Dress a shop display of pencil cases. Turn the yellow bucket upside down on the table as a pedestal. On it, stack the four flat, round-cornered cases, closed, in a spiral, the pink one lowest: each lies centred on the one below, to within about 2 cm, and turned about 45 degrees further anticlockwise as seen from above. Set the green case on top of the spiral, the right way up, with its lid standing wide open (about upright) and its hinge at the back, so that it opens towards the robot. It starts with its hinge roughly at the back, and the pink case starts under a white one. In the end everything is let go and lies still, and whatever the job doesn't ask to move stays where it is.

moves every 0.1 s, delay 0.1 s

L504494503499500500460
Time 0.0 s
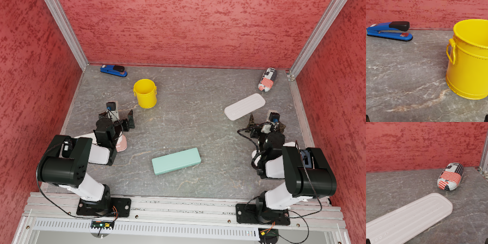C560 R588700374511512599599504489095 L435707384506527596600496494095

L508489506498501501460
L518474515496502501469
L527457524496503502489
L533452529491505504494
L533460526484506506500
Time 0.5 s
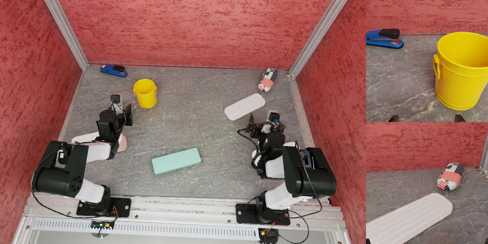C560 R588700374511512599599504489095 L441698389510529595599497490046

L529477521475508509500
L527489515469511512500
L523503509464514515500
L521515503460518516500
L518525494457521517500
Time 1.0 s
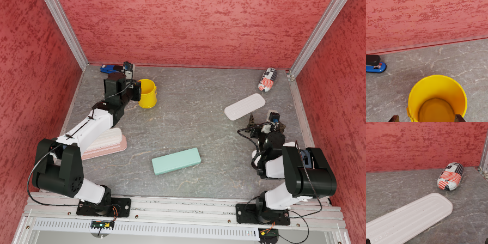C560 R588700374511512599599504489095 L453680403516548586598504479046

L514526488457523518500
L509524483458524517500
L506522479459524517500
L502520475461522515500
L499519473464520514500
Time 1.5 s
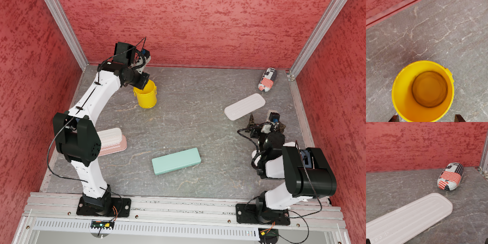C560 R588700374511512599599504489095 L460682408520582553587510452046

L497517471470516511500
L496514471475512508500
L496511472481508505500
L497507478487505503500
L498505483491503501500
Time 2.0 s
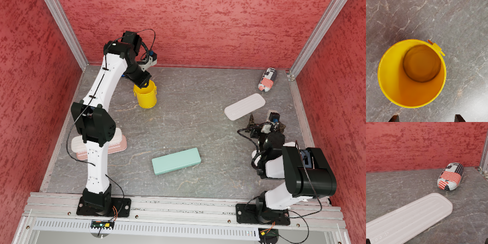C560 R588700374511512599599504489095 L460686404515595527577506437046

L499503489494502500500
L500502493496501500500
L500502495
L500502497
L500502498
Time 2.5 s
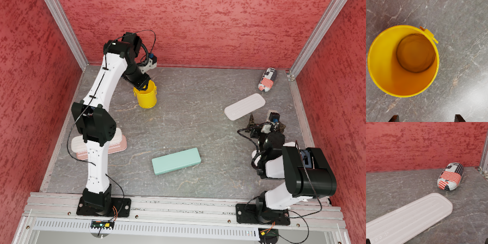C560 R588700374511512599599504489095 L459686401514597522576504435046

hold
hold
hold
hold
L504506504500503499500
L509513508499506499500
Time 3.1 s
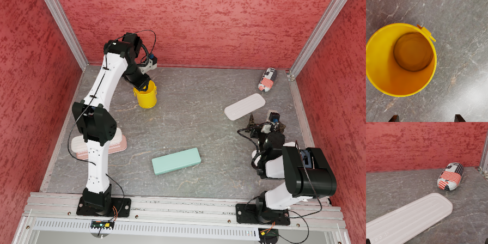C560 R588700374511512599599504489095 L459687401514597520576503435046

L514524512498509499500
L517530515497510499500
L517529513497509499500
L514517509500507499500
L512512503501505499500
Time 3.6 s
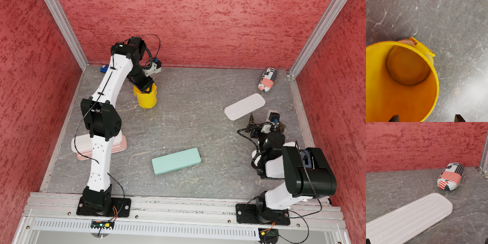C560 R588700374511512599599504489095 L462697405516598514570499429046

L510510502502504499500
L509511501501504499500
L508506502503503499500
L508502503504503498500
L508501501503502499500
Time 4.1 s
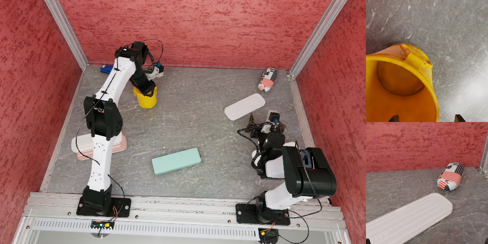C560 R588700374511512599599504489095 L463704406517598512568497427046

L507496501504502499500
L507495502505502499500
L507497500504502499500
L507494500504501499500
L507488501505501498500
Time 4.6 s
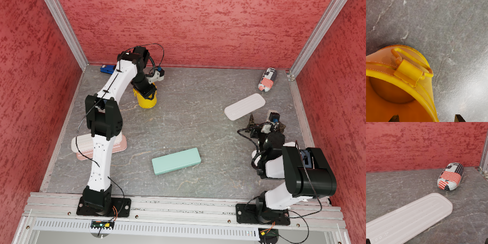C560 R588700374511512599599504489095 L463710406517598510568496426046

L507485500505501498500
L507484499505501499500
L506483499504501499500
L506483499504501499500
L506483499504501499500
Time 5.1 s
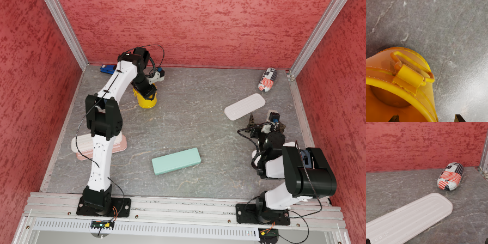C560 R588700374511512599599504489095 L463710406517598511568496426046

L505484499504501499500
L504489499503501499500
L501497499
L500504500
L499507500
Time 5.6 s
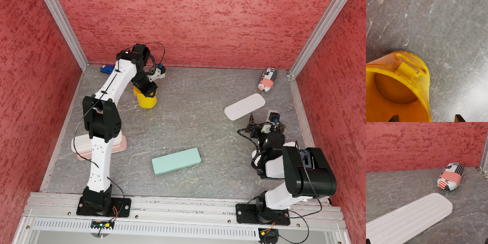C560 R588700374511512599599504489095 L465705406519597515567499425046

L499505500
L499505500
L499505500
L499505500
L499504500
L499504500
L499503500
L499503500
L500503500
L500503500
L500503500
L500503500
L500503500
L500502500
hold
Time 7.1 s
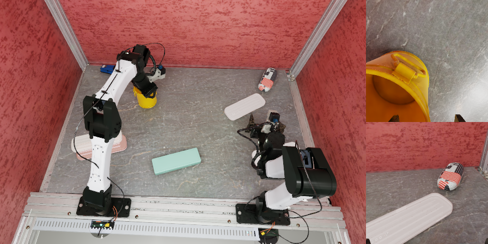C560 R588700374511512599599504489095 L465706406519597515566498425046

hold
hold
hold
L500499500500500500460
L500499500500500500460
L500499500500500500476
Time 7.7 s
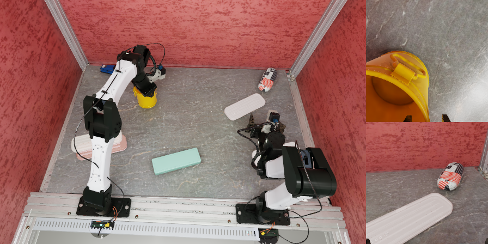C560 R588700374511512599599504489095 L465706406519597514566498425015

hold
hold
hold
R497498499499498504500 L500496501
R494497497499496508500 L500492501
R487491493498490517500 L500483501
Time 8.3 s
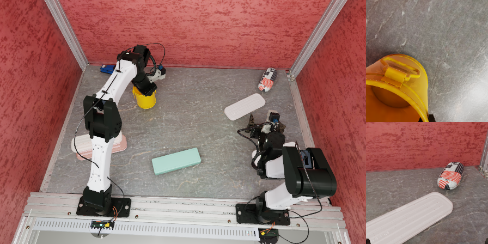C560 R587700374510513599599505489095 L465706406519597514566498425004

R480488490497485525500 L500474500
R473487486494481533500 L501469499503497496497
R466491484491477537500 L501469497503494493497
R460493482488475540500 L506471493506490485497
R458492482487474541500 L510463492510486477497
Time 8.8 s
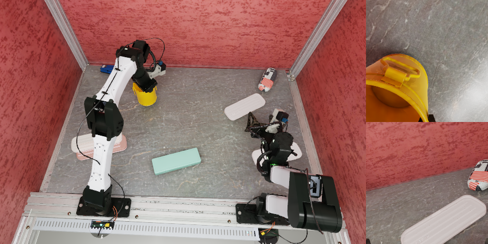C560 R580691370489510599594534507095 L466701406521597514567496426004

R455485481488473542500 L517452491517484468497
R454478481489473542500 L526439500526483461497
R453471481490473542500 L537435501530486456497
R451465481491473541500 L545435500531489453497
R449460483492473540500 L551435496529493452497
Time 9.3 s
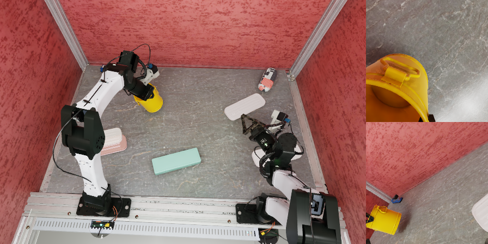C560 R566687363457508590561576523095 L471696395548583527576476439004

R448454484494474539500 L553434492528497451497
R453455490494477535500 L556429486526501451497
R459457495495479532500 L557424481526504452497
R471463500497485525500 L555419476524506453497
R480470502499489519500 L553416471523507453497
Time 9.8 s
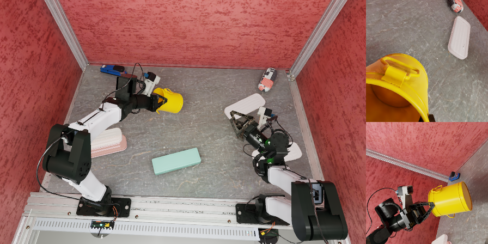C560 R547677360433492574516596524095 L487689385579546541561448441004

R490475500502494512500 L548415468520508454497
R495479500504497507500 L543415465519508455497
R497483499504498504500 L536418466517508459497
R497487500504498502500 L529425468515507463497
R497488500503499501500 L518439475512504470497
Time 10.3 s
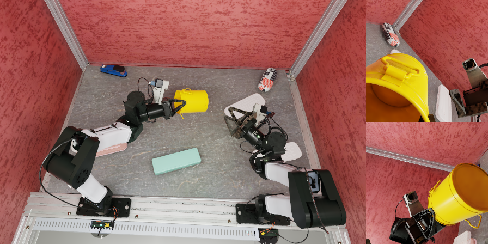C560 R544673360430485570502597523095 L506674372594503535527431433004

R498489500503499501500 L510449479510502475497
R498491500503499501500 L501459487509500482497
R499494500 L497466492509499487497
R500496499 L494473494508498490497
L494477495507498492497
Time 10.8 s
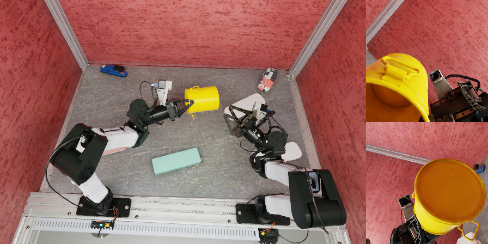C560 R543670361430483569501597525095 L511665367594484530511429430004

L495480495507497493497
L495482496506497494497
L496483496506498495497
L497484496506499496497
L498486495505499497497
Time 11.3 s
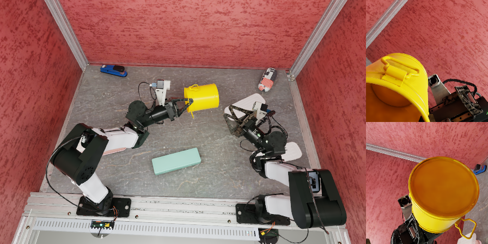C560 R543670361429482568501597526095 L511663367593480532509431429004

L498490496504500498497
L499493497
L499494498
L499496499
L499498499
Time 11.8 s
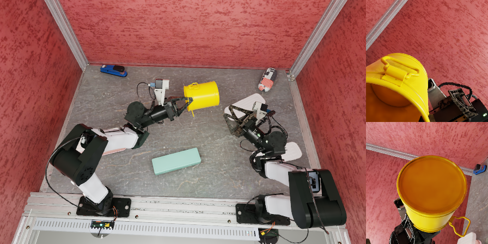C560 R543670360429482568501597526095 L510661366592476531508433426004

hold
hold
hold
hold
hold
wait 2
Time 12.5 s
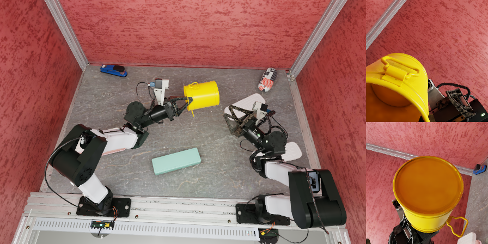C560 R543670360429482568501597526095 L510660366592476531507433426004

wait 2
R493499506
R486497512
R476495521
R473493529
R478495529500503499500
R482498528499505499500
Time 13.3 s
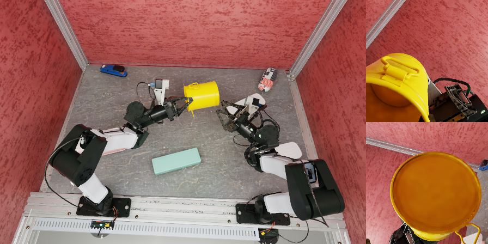C560 R535667365426481565499596527095 L510660366592476531508433426004

R485500526499505499500
R485501523498504499500
R490501519499504499500
R492499516500504499500
R493498514500503499500
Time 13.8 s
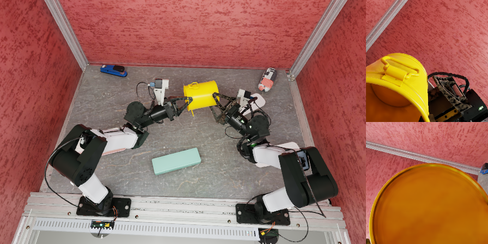C560 R529667372427482566499597526095 L510660366592476531508434426004

R492498514501503499500
R493498513501503499500
R493498512501503499500
R493497511
R493497512
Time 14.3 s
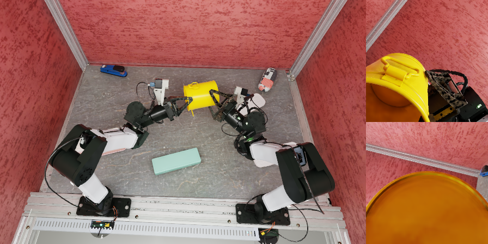C560 R527666375428482567499597525095 L510660366592476531508434425004

R494497510
R496498508
R498499506
R499499506
R499499506
